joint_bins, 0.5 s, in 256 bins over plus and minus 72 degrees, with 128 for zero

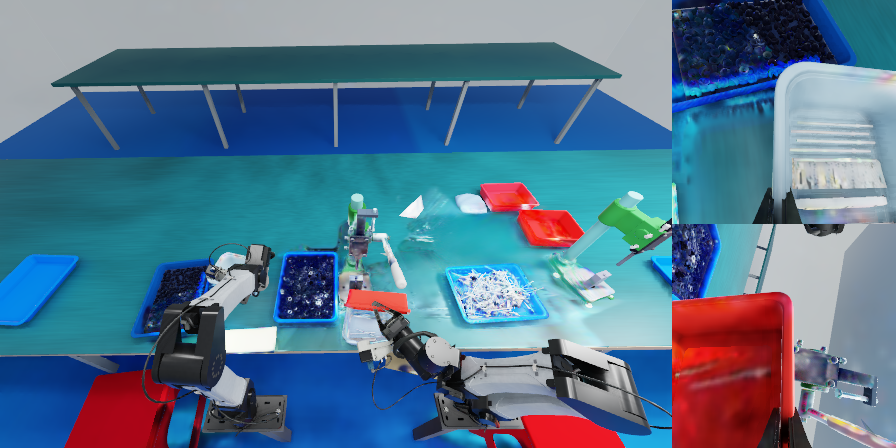R joints 69 70 11 63 33 -109, 203 -42 215, 81 58 6, -21 20 96, 6. L joints -4 90 53 -35 -43 -76, 323 401 110, 28 67 -69, 96 -24 15, 6. Camera -107 59 876, 68 0 -74, -1 -100 -1

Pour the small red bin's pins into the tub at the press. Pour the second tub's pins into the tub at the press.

83 105 153 51 90 140 0 111 83 108 141 138 188 0
